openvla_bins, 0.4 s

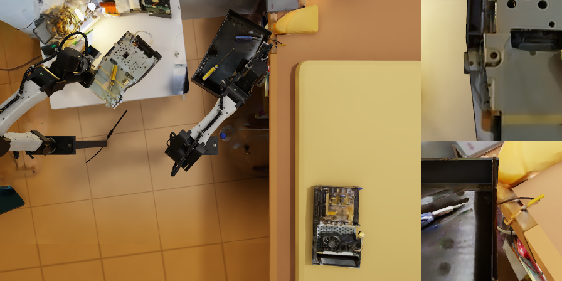R 174 -304 1110, 35 -70 62, 88 48 4, 3. L -455 -274 1169, 29 -33 90, 77 63 -2, 7. Camera 1300, 1 0 -100

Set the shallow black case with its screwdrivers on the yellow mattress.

195 180 125 129 129 205 0 154 145 130 130 131 86 0
